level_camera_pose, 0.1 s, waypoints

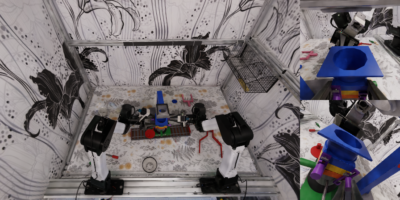R 122 768 481, -99 11 6, 0 -52 85, 11. L 21 748 454, 99 13 1, 1 2 -100, 54. Camera 897, -1 77 64, 100 1 0
R530692370401511506500448585011 L505687364599513501501502400054

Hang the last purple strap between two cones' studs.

R531694370401512506499449586000 L505690364599515503503495400014
